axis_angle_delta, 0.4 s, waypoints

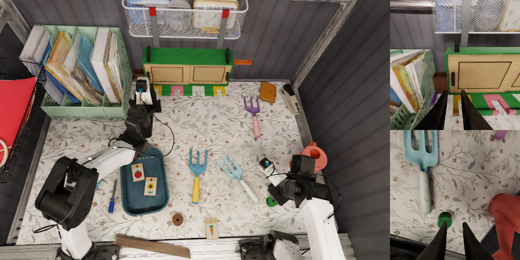R 202 -345 94, 30 -2 -95, 56 -81 19, 26. L 533 111 244, 100 -3 0, -3 -100 0, 26. Camera 12 -1 908, 46 -7 -89, -4 -100 5

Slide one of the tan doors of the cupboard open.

right position: -3.3 -0.4 -1.4; rotation: -0.28 0.85 0.46 7.8; gripper: 2.6
left position: 0.0 0.0 0.0; rotation: 0.43 0.86 -0.27 0.1; gripper: 2.6
